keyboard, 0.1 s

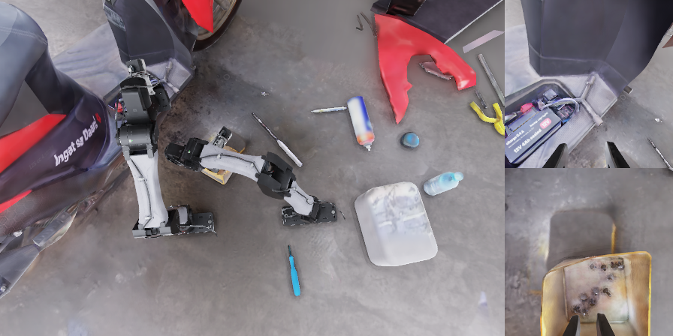R -127 1160 377, 22 88 43, 82 8 -57, 15. L -279 869 479, -8 56 83, 98 -12 17, 32. Camera 1298, 0 96 27, 100 0 0

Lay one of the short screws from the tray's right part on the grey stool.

R> a1 f2 s2 x1 L> r1
